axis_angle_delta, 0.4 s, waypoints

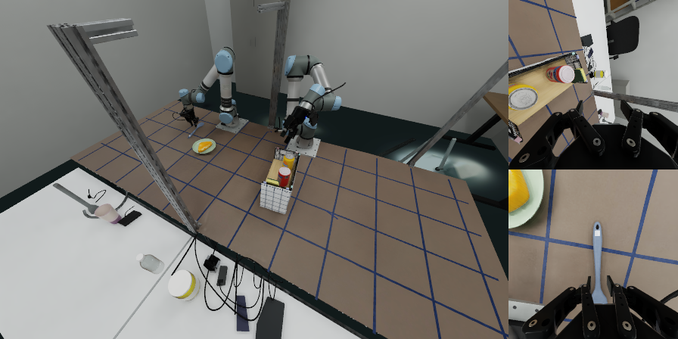R 252 -629 61, 0 0 -100, 19 -98 0, 36. L 545 329 432, 80 -18 -57, 55 -18 82, 80. Camera 1221 500 955, -60 -30 -74, -45 89 1

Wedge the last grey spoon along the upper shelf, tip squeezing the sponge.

right position: 0.1 -0.1 -4.6; rotation: 0.00 0.00 1.00 0.5; gripper: 3.6
left gripper: 8.0
